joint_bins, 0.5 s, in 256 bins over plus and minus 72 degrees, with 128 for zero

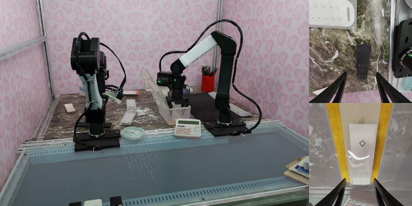R joints 59 88 49 -52 1 57, 121 -97 41, 0 -1 -100, 5 -100 1, 61. L joints -9 62 40 -68 0 95, 143 280 82, -1 1 -100, -97 25 1, 65. Camera -1050 275 520, 92 -20 -32, -21 -98 0

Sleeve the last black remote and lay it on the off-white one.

128 123 138 108 128 128 167 128 128 128 128 128 128 184
